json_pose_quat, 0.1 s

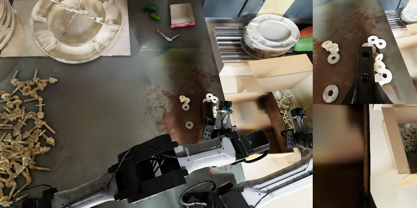R 252 -602 -75, 49 0 -87, 6 -100 4, 3. L 267 -253 43, 78 -1 -62, -5 -100 -4, 29. Camera 12 9 717, 43 -9 -90, -4 -100 9
{"right": {"position": [0.252, -0.602, -0.075], "rotation": [0.012, 0.966, 0.036, 0.254], "gripper": 0.003}, "left": {"position": [0.267, -0.253, 0.043], "rotation": [0.010, -0.900, 0.030, -0.434], "gripper": 0.029}}

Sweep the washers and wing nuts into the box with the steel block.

{"right": {"gripper": 0.000}, "left": {"position": [0.257, -0.307, 0.022], "rotation": [-0.054, -0.903, 0.095, -0.416], "gripper": 0.019}}
